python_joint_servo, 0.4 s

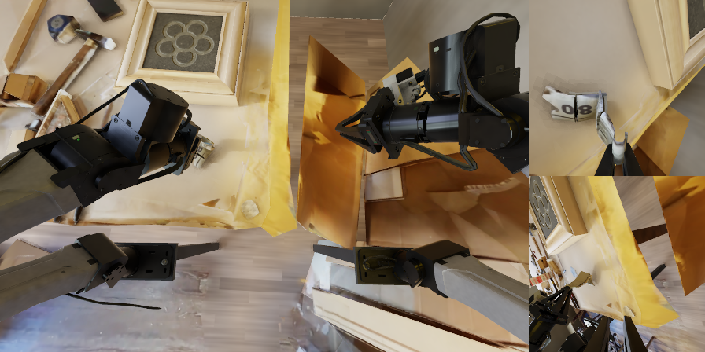R joints 17 68 53 -43 -26 54, 256 -147 174, 31 57 -77, -38 -66 -64, 15. L joints -38 70 42 -29 -11 -95, 262 155 110, 53 -16 -83, 71 -45 54, 9. Camera 56 -1 564, 26 1 -97, 2 -100 -1
right.servo_j([0.300, 1.194, 0.933, -0.757, -0.454, 0.945])
right.gripper.move(0.015)
left.servo_j([-0.664, 1.227, 0.733, -0.511, -0.184, -1.659])
left.gripper.move(0.009)

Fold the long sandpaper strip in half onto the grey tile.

right.servo_j([0.294, 1.182, 0.942, -0.777, -0.468, 0.936])
right.gripper.move(0.014)
left.servo_j([-0.667, 1.227, 0.730, -0.489, -0.193, -1.663])
left.gripper.move(0.000)
